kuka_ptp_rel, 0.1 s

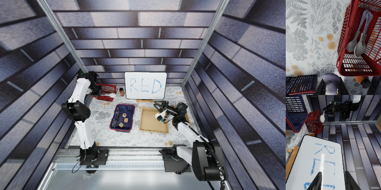R joints 0 69 27 43 -60 -90, 308 -158 254, 50 87 -1, 1 0 100, 40. L joints 5 128 135 -89 1 -85, 454 340 185, 14 1 -99, 99 -1 14, 21. Camera -50 -58 799, 63 0 -77, -1 -100 0

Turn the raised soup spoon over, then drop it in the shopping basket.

L: PTP_REL {A1 0.79, A2 0.04, A3 -0.66, A4 3.48, A5 0.31, A6 1.06}
L: GRIP(0.0)
